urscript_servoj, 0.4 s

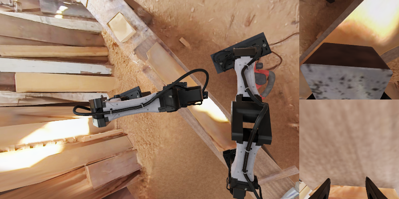R joints 158 134 106 -66 0 -25, -401 -149 15, 5 -4 -100, -5 100 -4, 55. L joints -102 107 83 -68 0 8, -67 -21 91, 2 3 -100, -94 34 -1, 62. Camera -65 -190 898, 3 38 -93, -35 -86 -36
servoj([2.7504, 2.3350, 1.8549, -1.1578, -0.0043, -0.4322]) # right
rq_move(103) # right
servoj([-1.7761, 1.8703, 1.4488, -1.1884, 0.0014, 0.1430]) # left
rq_move(84) # left

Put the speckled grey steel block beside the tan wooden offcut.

servoj([2.7087, 2.2592, 1.7183, -1.1247, 0.0383, -0.4767]) # right
servoj([-1.6344, 1.7037, 1.3193, -1.1491, 0.0048, 0.1946]) # left
rq_move(198) # left
